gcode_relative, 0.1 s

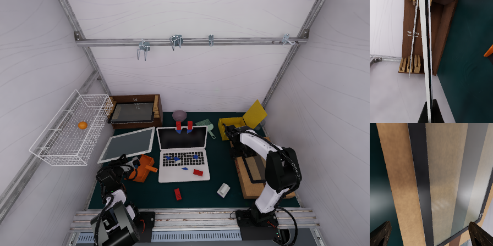R 294 -300 96, 0 -46 -89, -2 -89 46, 92. L 293 397 131, 98 4 -20, -19 -20 -96, 5. Camera -134 52 890, 66 0 -75, -1 -100 0

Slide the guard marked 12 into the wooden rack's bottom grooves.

T2 G91 G1 X1.2 Y0.6 Z9.3 A2.5 B-2.4 C-0.3 S0.0
